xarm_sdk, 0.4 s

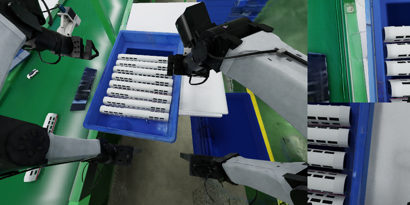R 343 -60 167, 45 9 -89, 6 -100 -7, 94. L 376 339 206, 54 -4 -84, -9 -100 -1, 93. Camera 52 4 536, 36 10 -93, 11 -99 -6
right.set_servo_cartesian([342.8, -60.3, 167.0, -175.2, -27.1, 1.1])
right.set_gripper_position(843)
left.set_servo_cartesian([376.2, 338.8, 205.6, -179.1, -33.0, -5.6])
left.set_gripper_position(838)

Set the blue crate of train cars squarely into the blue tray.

right.set_servo_cartesian([344.2, -78.7, 182.5, -175.1, -28.0, -4.0])
right.set_gripper_position(850)
left.set_servo_cartesian([364.4, 332.5, 186.1, -185.3, -27.5, -0.3])
left.set_gripper_position(847)
